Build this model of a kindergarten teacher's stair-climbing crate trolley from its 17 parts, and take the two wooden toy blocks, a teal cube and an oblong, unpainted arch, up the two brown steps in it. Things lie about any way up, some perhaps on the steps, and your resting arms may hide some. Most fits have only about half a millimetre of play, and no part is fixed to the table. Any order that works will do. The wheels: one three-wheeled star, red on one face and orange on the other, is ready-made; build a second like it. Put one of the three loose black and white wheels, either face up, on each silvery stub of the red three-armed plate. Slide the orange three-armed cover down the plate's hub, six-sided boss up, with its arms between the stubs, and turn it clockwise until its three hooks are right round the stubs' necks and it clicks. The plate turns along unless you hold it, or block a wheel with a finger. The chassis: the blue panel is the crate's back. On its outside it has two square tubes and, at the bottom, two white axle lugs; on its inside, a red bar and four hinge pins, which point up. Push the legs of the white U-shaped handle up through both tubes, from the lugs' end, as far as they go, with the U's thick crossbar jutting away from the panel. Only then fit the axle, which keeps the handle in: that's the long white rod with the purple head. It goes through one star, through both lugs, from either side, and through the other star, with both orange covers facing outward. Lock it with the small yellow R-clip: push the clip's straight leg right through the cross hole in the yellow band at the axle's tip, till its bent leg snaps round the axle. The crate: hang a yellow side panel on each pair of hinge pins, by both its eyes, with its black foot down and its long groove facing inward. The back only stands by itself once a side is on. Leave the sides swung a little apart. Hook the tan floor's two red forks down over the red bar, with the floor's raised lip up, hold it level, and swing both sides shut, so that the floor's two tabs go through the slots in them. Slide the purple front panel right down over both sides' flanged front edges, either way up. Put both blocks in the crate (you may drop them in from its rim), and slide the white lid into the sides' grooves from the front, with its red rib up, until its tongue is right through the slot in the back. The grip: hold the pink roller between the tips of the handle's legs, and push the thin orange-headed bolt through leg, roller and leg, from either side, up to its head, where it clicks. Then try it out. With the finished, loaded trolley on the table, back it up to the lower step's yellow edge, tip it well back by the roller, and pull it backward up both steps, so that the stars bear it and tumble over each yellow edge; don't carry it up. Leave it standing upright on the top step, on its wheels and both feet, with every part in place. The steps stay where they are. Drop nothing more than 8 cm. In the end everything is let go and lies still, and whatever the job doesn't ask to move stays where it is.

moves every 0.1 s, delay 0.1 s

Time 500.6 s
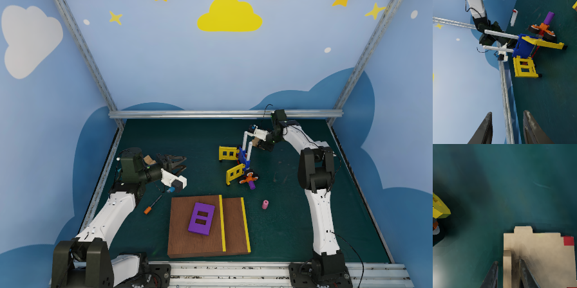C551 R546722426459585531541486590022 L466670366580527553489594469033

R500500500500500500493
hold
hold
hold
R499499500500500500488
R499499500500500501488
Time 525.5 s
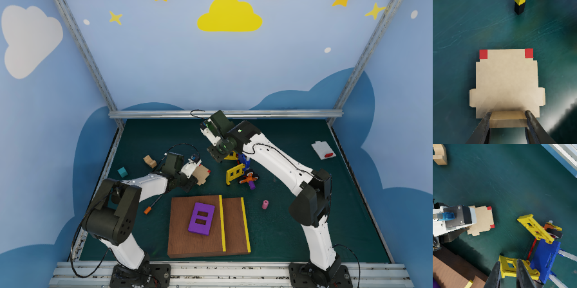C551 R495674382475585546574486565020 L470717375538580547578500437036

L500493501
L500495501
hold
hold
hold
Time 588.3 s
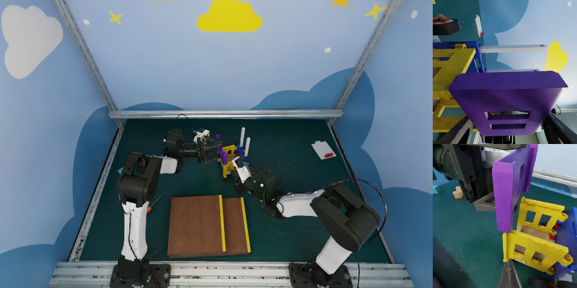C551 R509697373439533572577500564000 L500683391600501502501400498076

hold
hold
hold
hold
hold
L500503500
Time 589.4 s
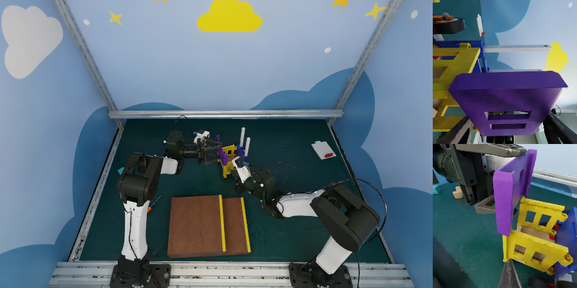C551 R509697373439533572577500564000 L500686391600501502501400501076

L501497499
L501495499
L500496499
L500497500
L501498500
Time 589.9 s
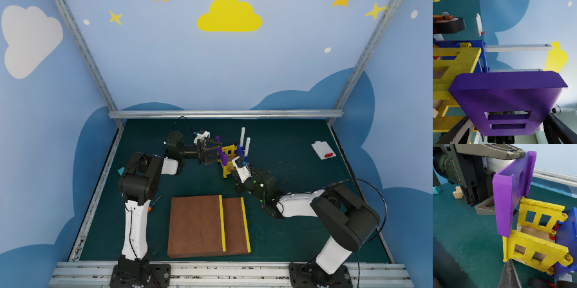C551 R509697373439533572577500564000 L500686390600500501500400500076

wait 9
L500497500
L500497500
L501496499
L502495499
L502496499
L501498499
L500498500
L500498500
L500498500
L500498500
L500498500
L500498500
L500498500
L500498500
L500498500
L500498500
L500498500
hold
L500498499
L500497499
L501496499
L501496499
L501496499
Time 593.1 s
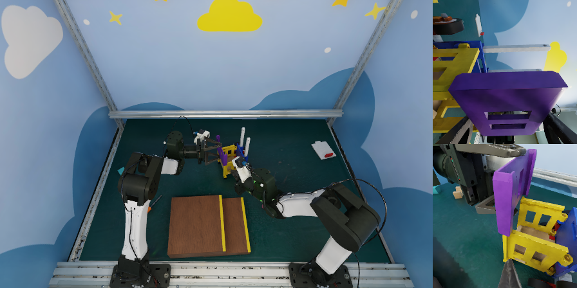C551 R509697373439533572577500564000 L500685391600500502500400499076

L501500499
L501502499
L501503499
L501503499
L501503499
L501503499
L501503499
L501503499
L501502499
L501502499
L501502499
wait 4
L498502501
L497502502
L498503502
L498505502
L498506502
L498507502
L498508502
L498509502
L498511502
L498512502
L498513502
L498513502
L497514502
L498515502
L498514502
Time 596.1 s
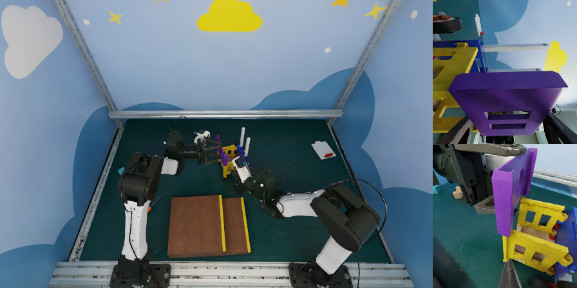C551 R509697373439533572577500564000 L500685390600500502500400499076

L498514501
L497512501
L498512501
L498511502
L498511502
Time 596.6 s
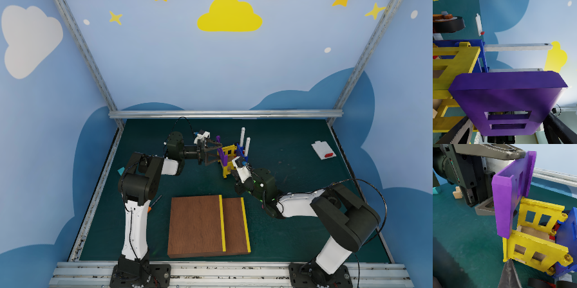C551 R509697373439533572577500564000 L500686390600500502500400499076

L498510502
L499506501
hold
hold
L500498500
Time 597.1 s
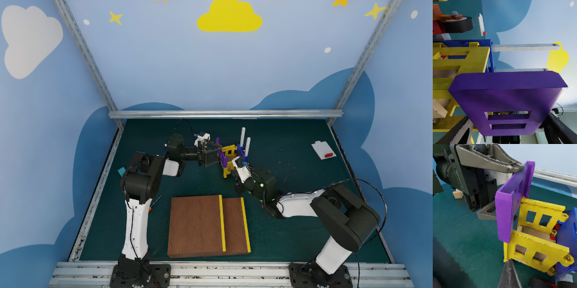C551 R509697373439533572577500564000 L500689390600500502500400499076

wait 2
L500505500
L500510500
L500516500
L500520500
L500520500
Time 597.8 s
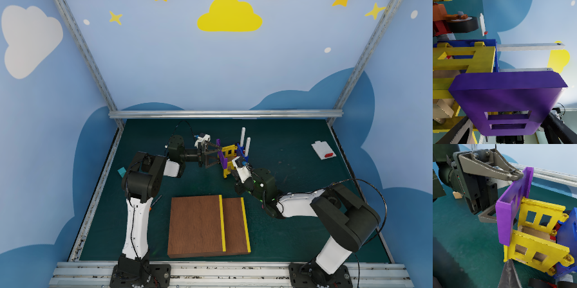C551 R509697373439533572577500564000 L500693390600500501500400500076

L500520500
L500520500
L500520500
L500518500
L500515501501500499490
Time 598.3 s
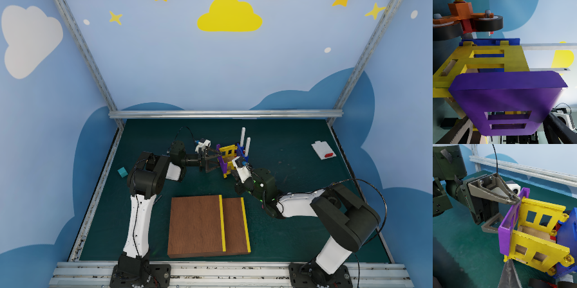C551 R509697373439533572577500564000 L500702390600500501500400500076

L500513501
L501508501
L501504502
L501503502
L501506502
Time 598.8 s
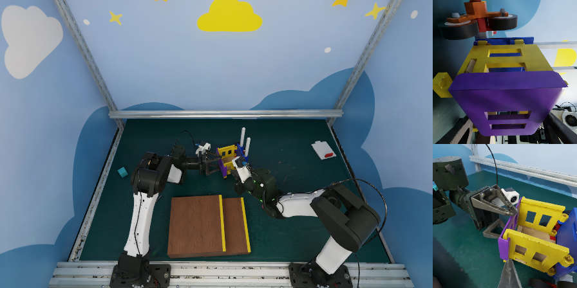C551 R509697373439533572577500564000 L500706390600500501500400499076

L501507502
L500506502
L501504502
L501504502
L501504502
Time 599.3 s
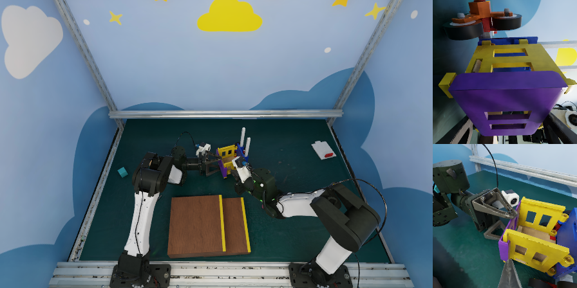C551 R509697373439533572577500564000 L500707390600499501499400498076

L500504502
L500504502
L500504502
L500504501
L500504501
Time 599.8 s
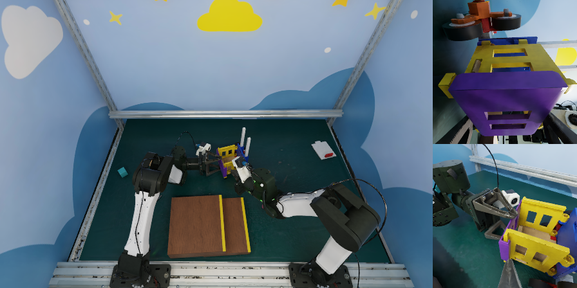C551 R509697373439533572577500564000 L500707390600499500499400498076

L500504501
L500504501
L500504500
L500504500
L500504500
L500503500
L500503500
L500502500
L500500500
L500500500500500500518
L500500500500500500518
L500500500500500500517
L500500500
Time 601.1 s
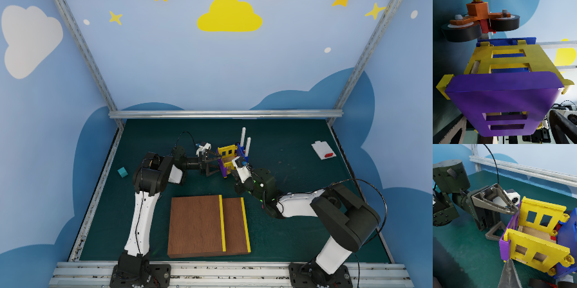C551 R509697373439533572577500564000 L500707390600499500499400497091

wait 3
L496500500
L492499499
L486497499
L479495498
L469487500
L461480500
L461467510498494501500
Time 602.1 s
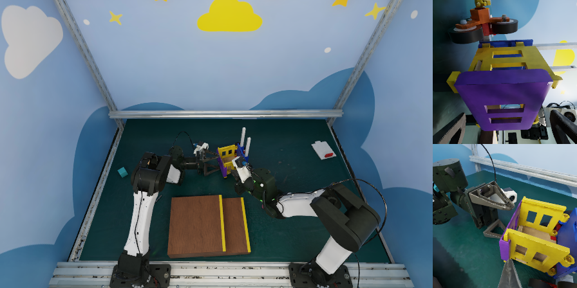C551 R509697373439533572577500564000 L494707392600499503499400499092

L466455519498488501500
L477451528498482501500
L485450534500478502500
L490460535499476504500
L491470535498475506500
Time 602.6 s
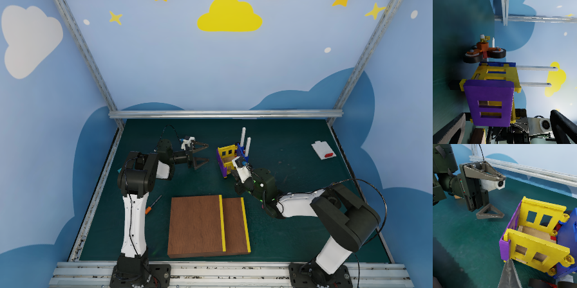C551 R509697373439533572577500564000 L485699402597503525502400507093

L490476534497475508500
L488478532498475510500
L485478529499475511500
L485475527501476513500
L483475523502478514491
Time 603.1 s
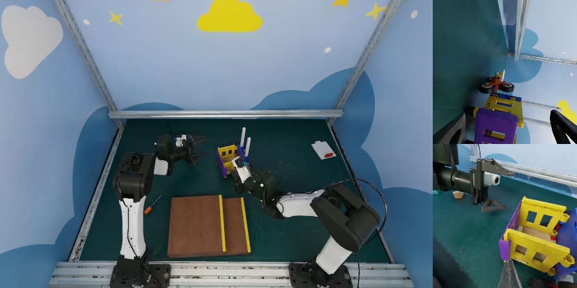C551 R509697373439533572577500564000 L480703413583521552512403521093

L481475521502479516491
L479476517502480517491
L477475515502480518495
L476474511502482518493
L475474509502483519495
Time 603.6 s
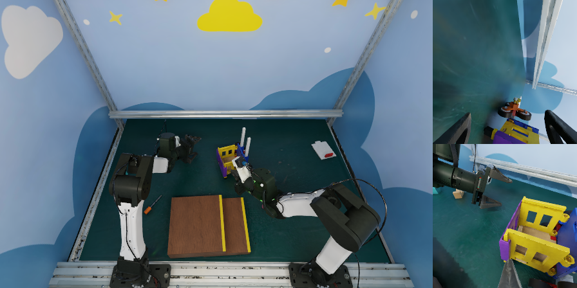C551 R509697373439533572577500564000 L473709417562542566526409533079

L473473506502484520493
L472473503502484521495
L471472500501485522494
L470472497501486522500
L469471495501488522494
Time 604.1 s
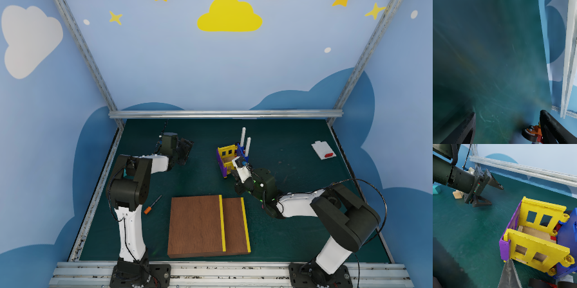C551 R509697373439533572577500564000 L461715415531565570545425550068

L468471493500488523495
L468470490500489523494
L468469488499490524500
L468467487499491524494
L467466485499492524495
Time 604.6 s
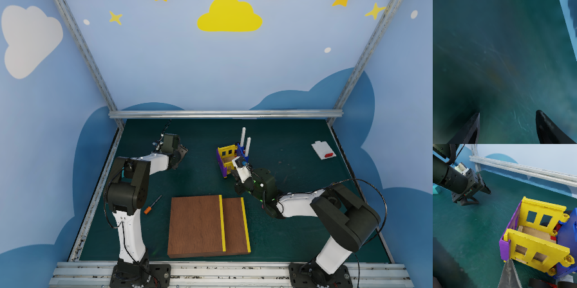C551 R509697373439533572577500564000 L450718409504576565557445561059

L467465484499492524494
L466465483498493525500
L466465482498493525494
L465466481497494526495
L464466484497494524495
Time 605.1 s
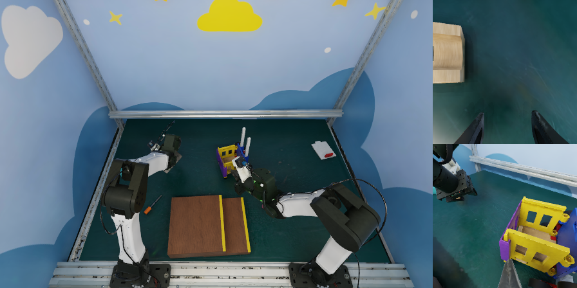C551 R509697373439533572577500564000 L438718402475580555566472570050

L465467487498495522500
L469468490499495519500
L474471496501496514500
L477475501503497510500
L480477504504497507500
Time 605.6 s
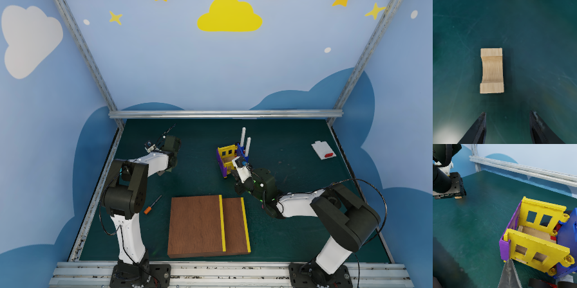C551 R509697373439533572577500564000 L428717396455576546569497573046

L481480505505497506500
L484482506505497505500
L486484506505497504500
L486486507505497504500
L486488507505497504500
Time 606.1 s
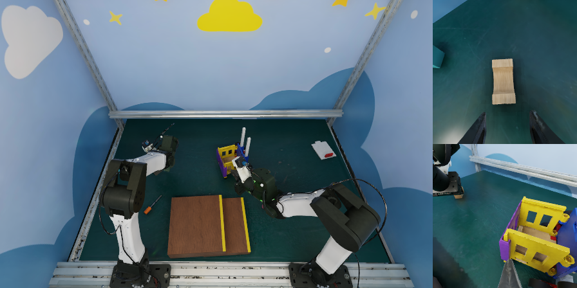C551 R509697373439533572577500564000 L424716396450574545569502573046

L489486507506497503500
L491484507507497502500
L493483507507497501500
L494483506507497501500
L494484506507497501500
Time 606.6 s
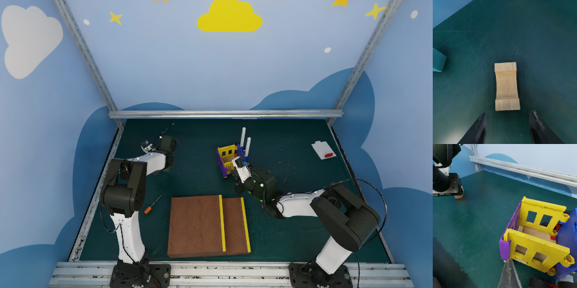C551 R509697373439533572577500564000 L423717396449574544569504573046

L494484506507497501500
L494485505506497500500
L496487504505498500500
L498488503504499499500
L500489502504499499500
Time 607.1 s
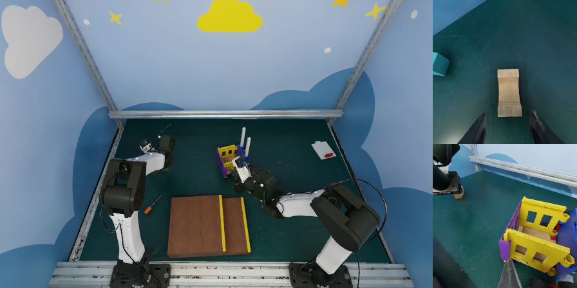C551 R509697373439533572577500564000 L421716397447572545567503574046

L501490502503500499500
L501494501
hold
L501502499
L501502499
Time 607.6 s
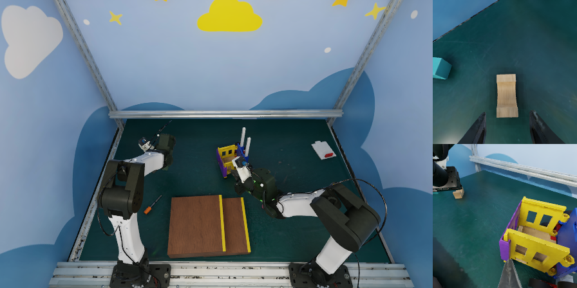C551 R509697373439533572577500564000 L421713398447570548567500574046

L501502499
L501502499
L501502499
L501502499
L501502499
L501502499
L501502499
L500500504495501497500
L500498509492501494500
L500495514487502490500
L499499513483502487500
L500509503477503485500
L502515493474504483500
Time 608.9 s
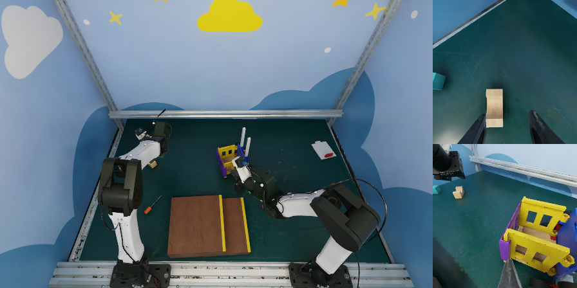C551 R509697373439533572577500564000 L420704407455578544567496575046

L504516486472504481500
L505515482472504480500
L506515478473504479500
L507515474473504478500
L509517471474503478500
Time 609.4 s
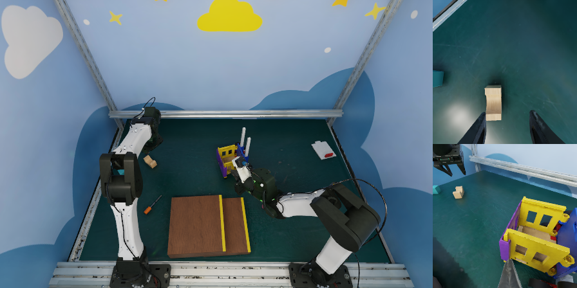C551 R509697373439533572577500564000 L418702407474593526566497575046

L511517471475503477500
L512521472478502481500
L511523475482503485500
L511524478485503488500
L510523483487502490500
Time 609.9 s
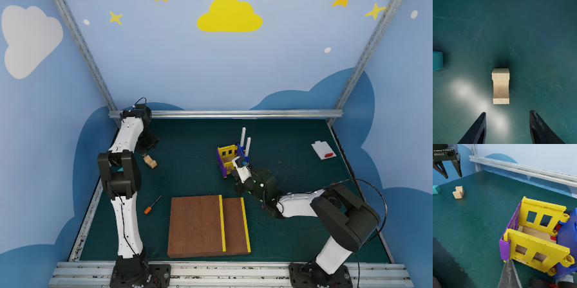C551 R509697373439533572577500564000 L419704402492599510565498576046

L507523487489502491500
L505521489490502492500
L504517490492502494500
L504513492493502495500
L505512493494502496500
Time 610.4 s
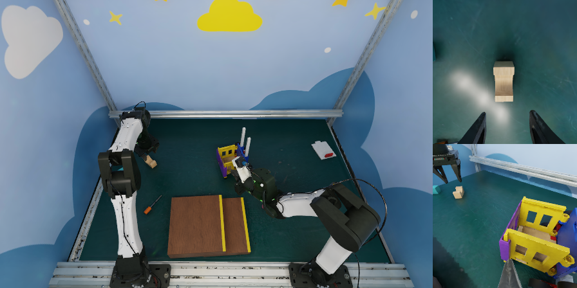C551 R509697373439533572577500564000 L419707401497600505565498576046

L505512493494502497500
L504512493494502497500
L503511493494502497500
L502507495496501498500
L501502497
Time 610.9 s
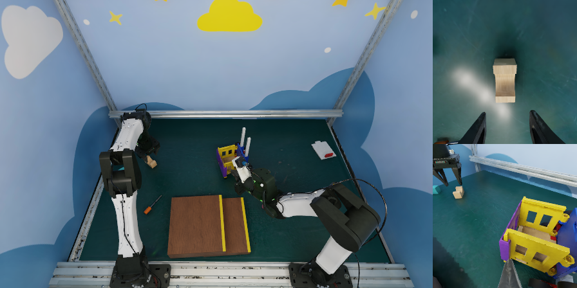C551 R509697373439533572577500564000 L420710399499600501566500575046

hold
L499498500
L499498501
L499498501
hold
hold
